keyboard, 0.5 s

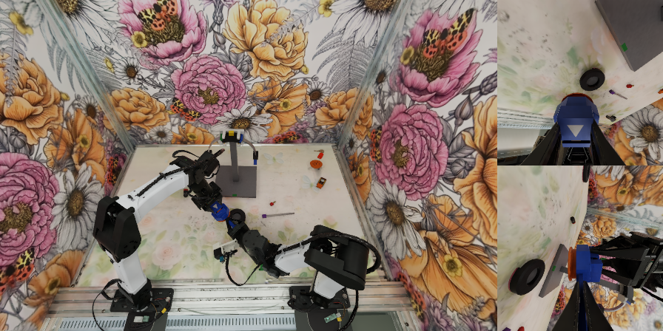R -73 764 370, -61 21 77, -29 -96 2, 7. L -127 750 423, 30 95 -5, 73 -19 65, 37. Camera 887, 0 77 64, 100 0 0

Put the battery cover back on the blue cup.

R> x7 L> d1 i1 x37
